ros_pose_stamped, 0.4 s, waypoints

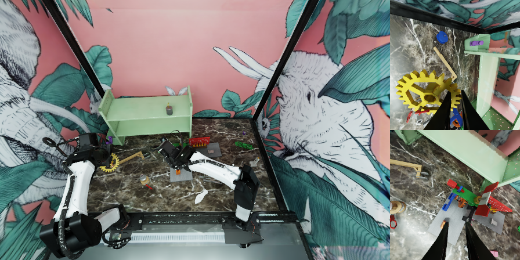R 295 51 193, 63 21 -75, 56 -80 24, 27. L 283 391 201, 53 15 -83, 84 1 54, 16. Camera -106 -46 891, 63 -2 -77, -1 -100 2
right_pose: {position: {x: 0.2950, y: 0.0510, z: 0.1931}, orientation: {x: 0.879, y: 0.320, z: 0.353, w: 0.007}}
right_gripper: {position: 0.0273}
left_pose: {position: {x: 0.2829, y: 0.3909, z: 0.2011}, orientation: {x: 0.657, y: 0.696, z: 0.248, w: 0.150}}
left_gripper: {position: 0.0156}

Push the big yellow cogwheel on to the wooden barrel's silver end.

right_pose: {position: {x: 0.2858, y: 0.0668, z: 0.2239}, orientation: {x: 0.921, y: 0.266, z: 0.246, w: -0.142}}
right_gripper: {position: 0.0328}
left_pose: {position: {x: 0.3077, y: 0.3548, z: 0.2449}, orientation: {x: 0.708, y: 0.559, z: 0.365, w: 0.231}}
left_gripper: {position: 0.0000}
